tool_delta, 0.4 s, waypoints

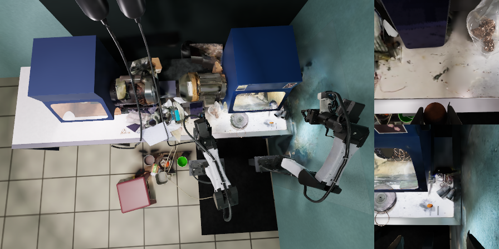R 588 848 217, -4 85 53, 100 1 5, 59. L 85 1064 171, 1 89 46, 100 -4 5, 21. Camera 1190, 0 98 18, 100 0 0

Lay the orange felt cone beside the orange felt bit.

R509503495500503499501 L495555512499497524489
